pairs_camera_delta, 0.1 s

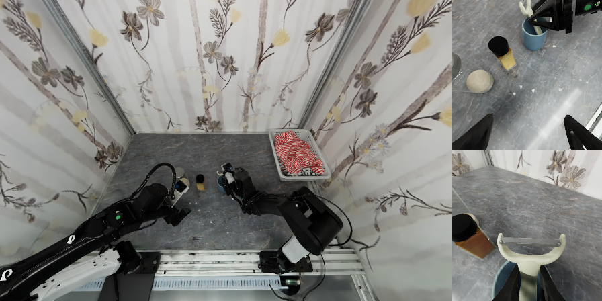R -3 137 807, -52 -26 81, 81 -46 37, 22. L -182 221 658, 46 13 88, 71 55 -45, 88. Camera 804, 1 -63 -77

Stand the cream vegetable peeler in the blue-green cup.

R: position x=-5 y=-4 z=+2 rotation rx=+3.3 ry=-2.2 rz=+1.8 grip=+22 | L: grip=+1
